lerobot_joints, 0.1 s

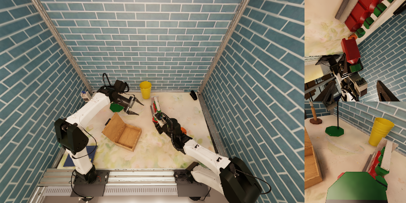R joints 34 67 28 18 -1 -12, 307 -97 168, 76 54 -36, 62 -76 19, 46. L joints -23 110 106 -63 51 -78, 341 15 246, -7 -81 -59, 72 -45 53, 66. Camera -58 -60 801, 64 -1 -77, -1 -100 1
{"right_j1.pos": 33.8, "right_j2.pos": 67.1, "right_j3.pos": 27.8, "right_j4.pos": 18.2, "right_j5.pos": -1.5, "right_j6.pos": -12.3, "right_grip.pos": 48, "left_j1.pos": -23.3, "left_j2.pos": 109.8, "left_j3.pos": 105.9, "left_j4.pos": -63.4, "left_j5.pos": 50.6, "left_j6.pos": -78.0, "left_grip.pos": 69}

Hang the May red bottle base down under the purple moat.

{"right_j1.pos": 27.9, "right_j2.pos": 71.4, "right_j3.pos": 31.3, "right_j4.pos": 27.6, "right_j5.pos": -17.7, "right_j6.pos": -18.1, "right_grip.pos": 36, "left_j1.pos": -22.2, "left_j2.pos": 119.6, "left_j3.pos": 113.8, "left_j4.pos": -66.8, "left_j5.pos": 58.1, "left_j6.pos": -80.0, "left_grip.pos": 69}
